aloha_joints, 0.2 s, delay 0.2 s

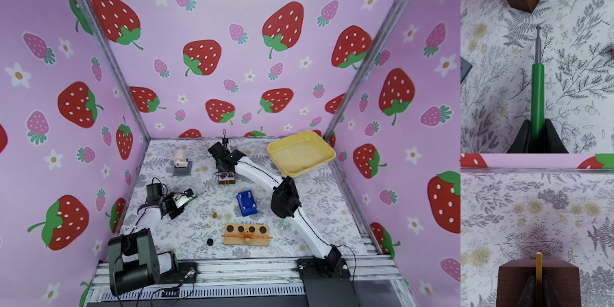R joints 46 148 142 -52 29 37, 485 78 116, 68 1 -73, 0 -100 0, 6. L joints 13 74 31 -20 30 70, 278 282 61, 50 -41 -76, -82 -50 -26, 13. Camera -128 76 911, 64 -2 -77, -3 -100 0
[0.228, 1.287, 0.534, -0.346, 0.527, 1.224, 0.15, 0.804, 2.583, 2.481, -0.900, 0.513, 0.644, 0.07]

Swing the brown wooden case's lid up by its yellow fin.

[0.228, 1.287, 0.534, -0.346, 0.527, 1.224, 0.00, 0.805, 2.599, 2.501, -0.911, 0.520, 0.640, 0.31]
